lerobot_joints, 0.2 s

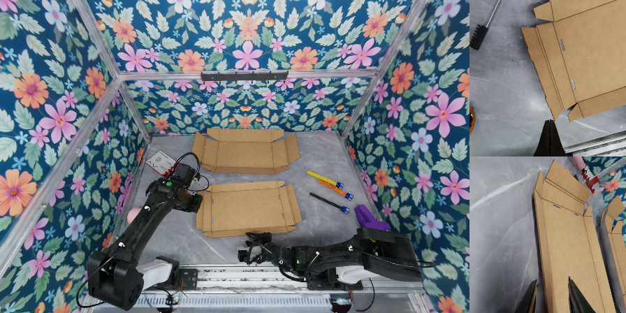R joints 79 80 20 27 27 -37, 132 8 60, 56 65 -52, 72 -7 70, 33. L joints -17 71 60 -64 4 -2, 237 228 141, 22 -12 -97, -26 -96 6, 0. Camera -107 50 910, 61 1 -79, 0 -100 -2
{"right_j1.pos": 79.4, "right_j2.pos": 80.2, "right_j3.pos": 19.7, "right_j4.pos": 26.5, "right_j5.pos": 26.9, "right_j6.pos": -36.9, "right_grip.pos": 34, "left_j1.pos": -16.7, "left_j2.pos": 70.7, "left_j3.pos": 60.1, "left_j4.pos": -63.8, "left_j5.pos": 3.7, "left_j6.pos": -2.4, "left_grip.pos": 0}

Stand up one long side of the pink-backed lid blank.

{"right_j1.pos": 81.8, "right_j2.pos": 85.1, "right_j3.pos": 24.4, "right_j4.pos": 27.0, "right_j5.pos": 27.0, "right_j6.pos": -40.0, "right_grip.pos": 34, "left_j1.pos": -16.7, "left_j2.pos": 70.7, "left_j3.pos": 60.1, "left_j4.pos": -63.9, "left_j5.pos": 3.7, "left_j6.pos": -2.4, "left_grip.pos": 0}
